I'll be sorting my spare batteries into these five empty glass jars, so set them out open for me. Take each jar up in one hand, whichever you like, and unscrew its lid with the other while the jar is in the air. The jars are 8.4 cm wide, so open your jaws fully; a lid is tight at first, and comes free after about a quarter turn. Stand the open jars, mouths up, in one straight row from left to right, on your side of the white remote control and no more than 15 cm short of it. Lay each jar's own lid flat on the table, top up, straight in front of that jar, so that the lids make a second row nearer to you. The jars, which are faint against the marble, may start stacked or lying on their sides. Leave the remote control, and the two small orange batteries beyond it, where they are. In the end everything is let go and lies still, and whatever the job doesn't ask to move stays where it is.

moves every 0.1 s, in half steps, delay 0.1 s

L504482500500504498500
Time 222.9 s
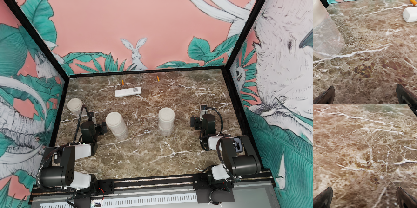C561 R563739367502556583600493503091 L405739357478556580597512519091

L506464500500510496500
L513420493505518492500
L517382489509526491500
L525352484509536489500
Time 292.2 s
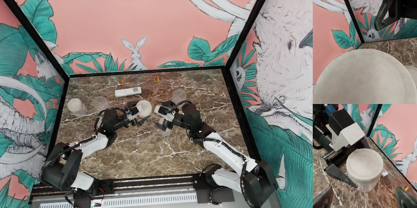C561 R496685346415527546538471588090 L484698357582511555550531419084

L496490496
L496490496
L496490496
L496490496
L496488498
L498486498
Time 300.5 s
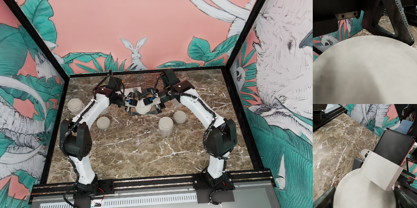C561 R480685353415550486462459583082 L484699361592538492476542412084

R503502478490496499490 L494524466472504500490
R503502478492498499490 L494524464472504500490
R503502478492498499490 L494524464470504502490
R503502478490498499490 L497524462470504502490
R503502480492498499490 L497524462470504502490
R503500480492498499490 L494522464472504500490
R503500480492498499490 L494522464472504500490
R503500480492498499490 L494524464470504500490
R503500480492498499490 L496524464470504500490
R503500480492498499490 L494524464470504502490
R505500482492498499490 L496522464470504500490
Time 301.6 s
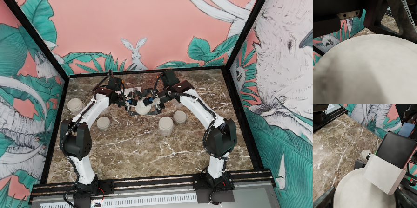C561 R480685353415550485462459583082 L484699361592538493476543413084

R505500484492498499490 L496522464472504500490
R505496490 L497520462472504500490
R505496492 L494520464472504500490
R504496494 L494520464472504500490
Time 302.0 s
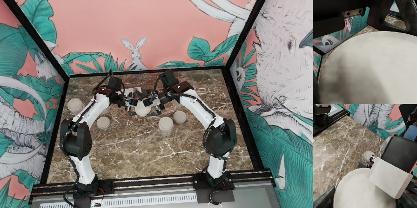C561 R480686351415550483461461583082 L484700362592538493476542413084

R504496496 L494520464472504500490
R504496496 L497520462472504500490
R504496496 L497520462472504500490
R504496496 L496518464472504500490
R504494496 L496518464474504500490
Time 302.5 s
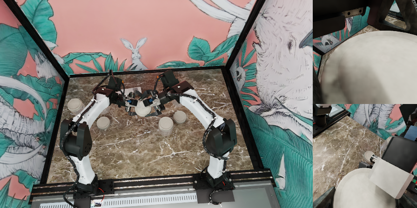C561 R480686351415550483460462584082 L484700361592538492476542412084

R502496498 L488508467472504498490
R500496500 L480498469470504496490
L457490477468500494490
R500496500 L439482488468496492490
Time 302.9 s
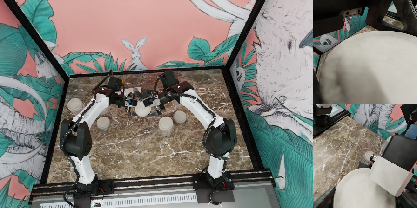C561 R480686351415550482460462584082 L483700361592538492475540412084

R512484505502502502490 L417470506470480498490
R524472508 L409458516470464504490
R543472517502502500490 L412454520460446505490
R556472526502502500490 L416446524453432507490
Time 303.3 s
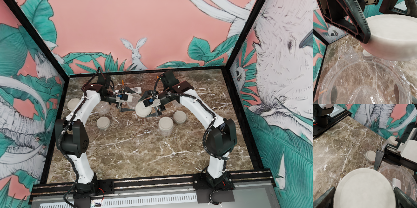C561 R481686351416551482460464584082 L470697368592539502487535407084

R542494537503512490490 L420440529452420497490
R519524539501522478490 L421446541453412489490
R474560530498542466490 L420454553453408477490
R442582524495560458490 L419456565460406467490
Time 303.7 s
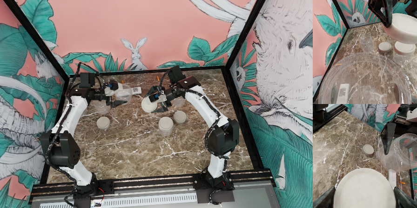C561 R488685355417555488464465587082 L457687374586541531524522405084

R414600528494580464490 L427458565469414462490
R405592548502596474490 L434458562477424458490
R405586568509610491490 L452458551486444465490
R404580582514618507490 L465460538494458474490
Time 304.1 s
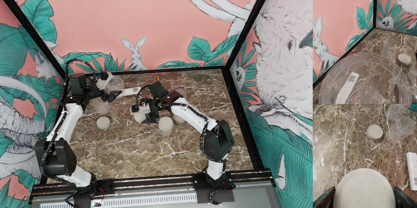C561 R475705350432574503482480596082 L447682384574534558561502421084

R404572586516620525490 L477468520497474484490
R404568586517620539490 L485480507499482492490
R408558582516616555490 L488484501502488496490
R411540578519612569490 L488482501506490500490
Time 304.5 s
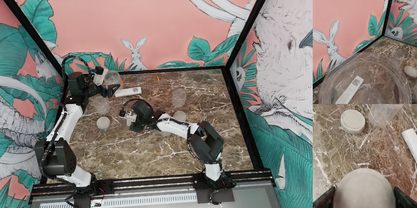C561 R461724352443574535528477593082 L445678388570529566569495428084

R415520576519602579490 L490484499506492500490
R419504573520592584490 L490488497506492500490
R438500560517570573490 L490490495504494500490
R451494549516550561490 L492492493502494502490
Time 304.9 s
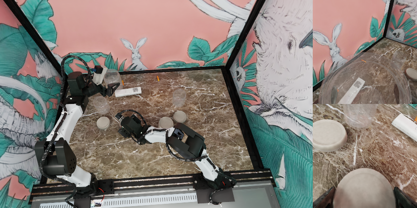C561 R449740356449561560567485572082 L445677389569527567570497429084

R465472542515534547490 L493496491500494502490
R475466536514522535490 L493496491500494502490
R484464531512518525490 L493496491500494502490
R486462529513514521490 L493496491500494502490
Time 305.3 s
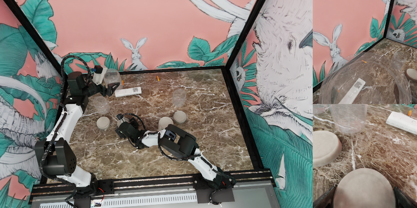C561 R446743358449553568578494563082 L445677389569526567570497429084

R486466527513512517490 L493496491500494502490
R486468525513510517490 L493498491
R486468525513510515490 L494500494
R488470525513510515490 L496504498
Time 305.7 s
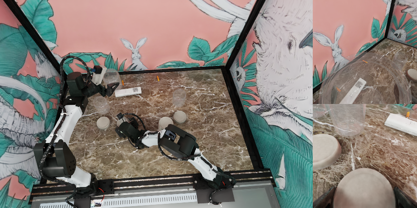C561 R445742358449552569578496562082 L444675389568526569572498430084

R488470523511510515490 L498508500
R488470523511510515490 L498508500
R488472523511510515490 L498508500
R488472523511510513490 L498508500
R488472523511510513490 L498508500
R488472523511510513490 L498508500
R488472523511510513490 L498508500
R488472523511510513490 L498508500
R491474521511508513490 L498508500
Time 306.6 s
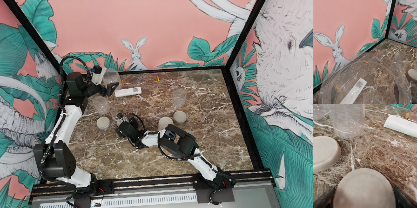C561 R445741359449550570579496561082 L444675388567526569572498431084

R493478516509506511490 L498506500
R495484510505504508490 L500506500
R498490506504502504490
R498492504
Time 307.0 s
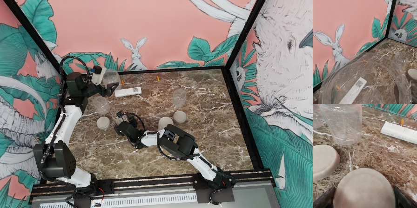C561 R444739361449546573581497559082 L444676388567527569572498431084

R498494504
R498494504
R498494504
R498494504
R498494504
R498494504
R498496502
hold
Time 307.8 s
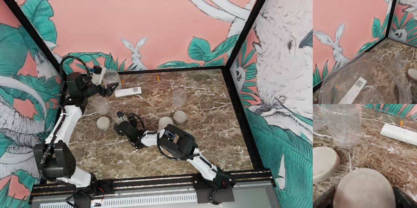C561 R444739361449545573581497558082 L444676388567527569572498431084

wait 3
R500506502 L500500500
R498510504
R500520506
R499528508500502500490
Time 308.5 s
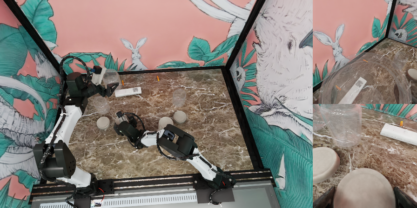C561 R444739362449545573581497558082 L444676388567527569572498431084

R501530508
R501528508
R503520508
R504516506
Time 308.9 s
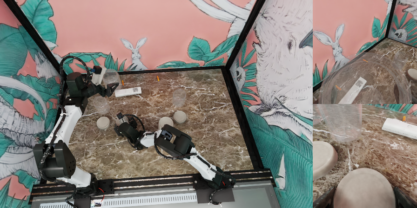C561 R443744362449544574581497558082 L444676388567527569572498431084

R506514504
R506514504
R506516498496498496514
R506518494496498494509
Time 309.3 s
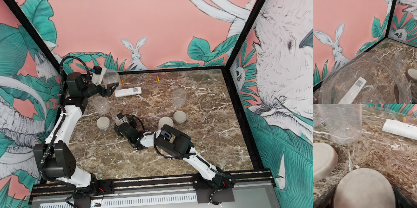C561 R443744362448543574582498558082 L444676388567527569572498431084

R506518494496498494508
R508518495496498494500
R515504491495498492500
R523490488495500490500
R527466482495500490500
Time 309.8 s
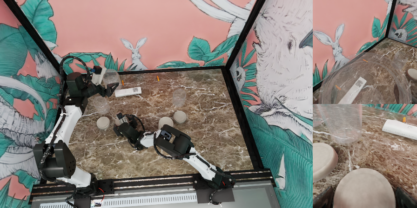C561 R443744362449543574581498558089 L444676388567527569572498431084

R532440476495500490500
R536406478496494494500 L507522515496492502490
R539390481496490496500 L516546531492484503490
R567400483494484496500 L513576551492460505490
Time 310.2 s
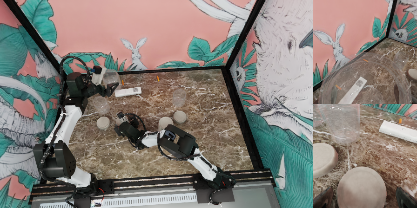C561 R446737360450546573581496558089 L443676389566528570574497432084

R593418484492480493500 L515602567493440510490
R627436489491476489500 L500626560495422510490
R641440491491472491500 L482624553503412508490
R641436488492468493500 L462618527514406505490
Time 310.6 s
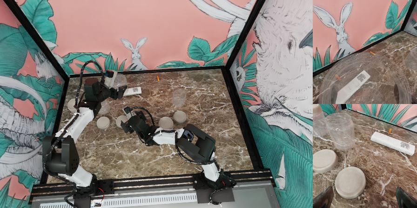C561 R460722360445547569578498563090 L450695393547538579587497450084

R636434479492462495500 L449608511524404504490
R628436473492460495500 L442594492530410500490
R629444467490458493500 L441580484534416498490
R625436466492456493500 L445558486536432496490
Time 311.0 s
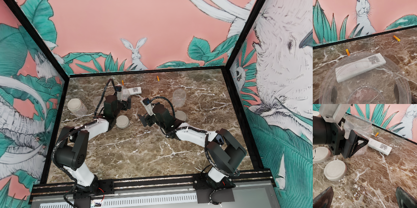C561 R484708363438546564572499570090 L448722390512542590599503485084

R623430466492454495500 L452540493536446494490
R621436460490454495500 L462518501533462492490
R617438456488452495500 L472508506529474492490
R600450449488454497500 L478516503518482495490
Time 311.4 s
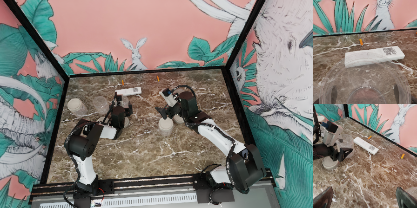C561 R507694366432545557564498577090 L444733388493533594600504507084

R584466444484454499500 L482526499512488499490
R552486447486462499500 L484528495506490500490
R527492458490470499500 L487532491502492502490
R505506462490478499500 L487532489498494502490
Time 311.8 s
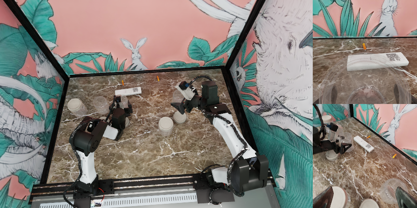C561 R523685367427546550555497584090 L443733389490526596599501511084

R496512466488482501500 L489532489496494504490
R494514468488486501500 L487526491494494504514
R494510470490488503500 L486520493494496504507
R496506474490490503500 L486520493494496504506
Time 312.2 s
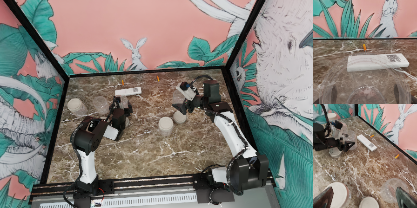C561 R523685365425548546550496586090 L443733390489524596599500511086

R496506474490490503500 L488520493494496504500
R496506474490492503500 L494518478494496504500
R496506476490492503500 L497518460492496503500
R498506476490492503500 L499510432492496503500
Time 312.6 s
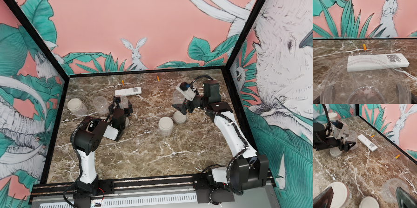C561 R523685365425548545550496587090 L442734389489525596599500511089

R498506476490492503500 L502496414496496504500
R496506476490492503500 L517486403498504504500
R496506476490492505500 L527484400500512502500
R496506476490492505500 L561492396498532504500
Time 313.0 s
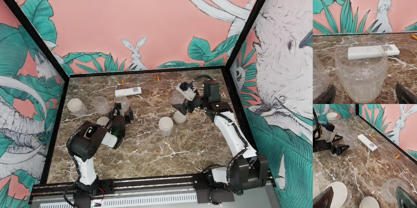C561 R523685365425548545550496587090 L446732376493527596600501507089

R496506476490492505500 L591498394498552504500
R498506476490492503500 L616502392498566504500
R498506476490492503500 L626504390498574506500
R497506480492494503500 L632504389498578506500
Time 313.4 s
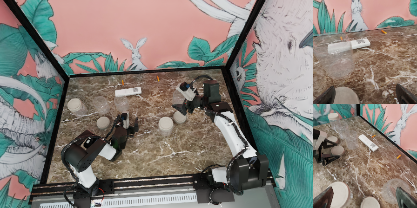C561 R522685364424548544549497587090 L460730360518527595598500481089

R499504482494496504500 L634502387500580504500
R499504484494496504500 L637506395500580506500
R499504484494496502500 L639510401500578506500
R499504484494496502500 L617512428500562506500
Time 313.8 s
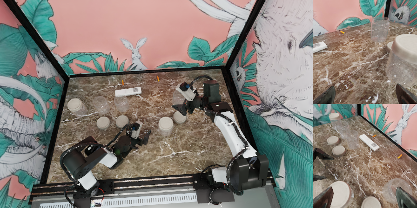C561 R522685364424548543548498587090 L482729343555526580583499444089

R499504484494496502500 L599510455500548504500
R499504484494496502500 L561518480500528506500
R499504484494496502500 L531526490497514508500
R499504486494496502500 L511530493497506510500
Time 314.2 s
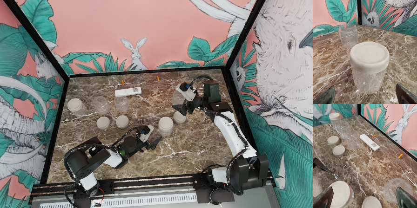C561 R522686364424548543548499588090 L497726337572522565567499426089

R501502488 L504528494497504510500
R501500492 L502528496497502510500
R500498494 L502526496497502510500
R500498496 L502526496497502510500
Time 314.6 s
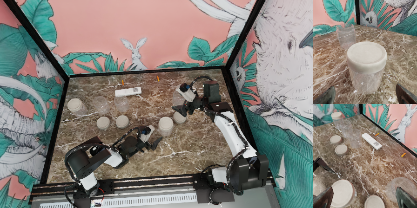C561 R522686362423549541547501588090 L498726337573522564566499425089

R500496496 L502528498497502510500
R500496496 L502528498497502510500
R500496496 L502526498497502510500
R500496498 L500528498497502510500
R500496498 L500528498497502510500
R500496498 L500528498497502510500
R500496498 L500528498497500510500
R500496498 L500528498497500510500
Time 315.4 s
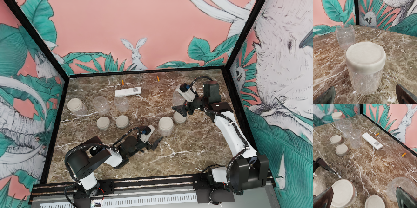C561 R522686362423549540547501588090 L498726337574522564566499425089

R502496498 L498528498497500510500
R502496498 L498528498497500510500
L498528498497500510500
L498528498497500510500
L500528498497500510500
L500526500497500508500
L500518500498500506500
L498512502
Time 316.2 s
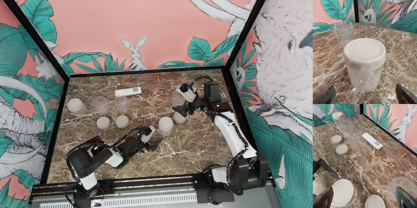C561 R522686362423549540547501588090 L498728336574524563565499424089

L500508502
L500508502
L500508502
L500508502
L507518509498498506500
L513526515495498510500
L532534534495498510500
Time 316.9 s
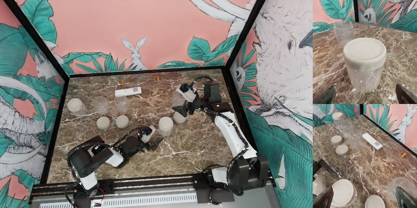C561 R522686362423549540547501588090 L499729337573525563565500424089

L547536547495496508500
L553538552497496508500
L549536547497496508500
L532528532498496506500
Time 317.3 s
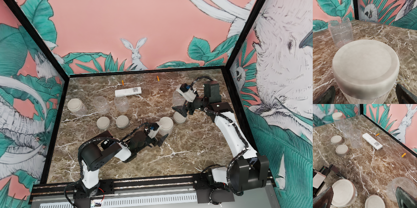C561 R522686362423549540547501588090 L507733344573527563566500425089

L521522521498498506500
L507518509498498506500
L502514504498498506500
L500504500500500500475
